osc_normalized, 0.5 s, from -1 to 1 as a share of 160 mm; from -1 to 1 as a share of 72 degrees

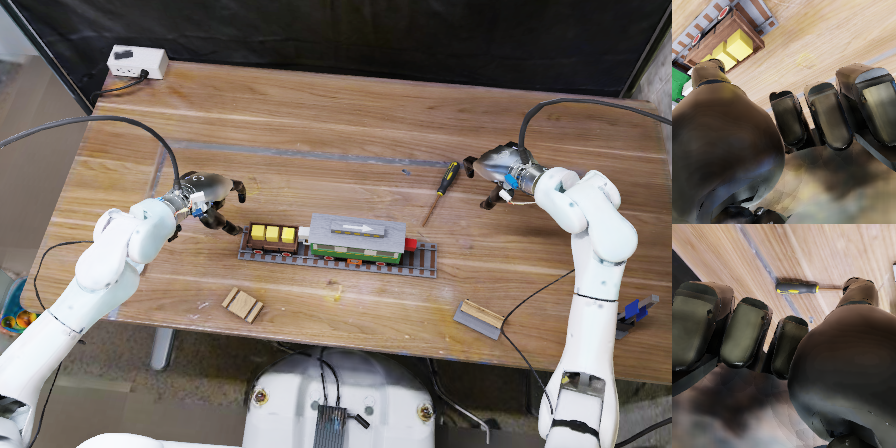R 597 -246 179, 3 20 -98, -94 -34 -9, 58, tips 30 -124 247, 32 -196 248, 32 -137 144, 51 -142 133, 63 -144 118. L 505 248 158, -2 -24 -97, 99 12 -5, 59, tips -48 132 237, -49 202 237, -17 148 143, 1 156 132, 19 161 122. Camera 32 1 1135, 43 4 -90, 9 -100 0

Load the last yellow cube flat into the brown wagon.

[0.000, 0.000, 0.000, 0.000, 0.000, 0.000, -0.27, 0.000, 0.000, 0.000, 0.000, 0.000, 0.000, 0.000, 0.000, 0.000, 0.000, 0.000, 0.000, 0.000, 0.000, 0.000, -0.008, 0.073, 0.114, -0.011, 0.006, 0.025, -0.48, -0.008, -0.021, 0.000, -0.011, 0.028, 0.000, 0.000, 0.000, 0.000, 0.000, 0.000, 0.000, 0.000, 0.000, 0.000]
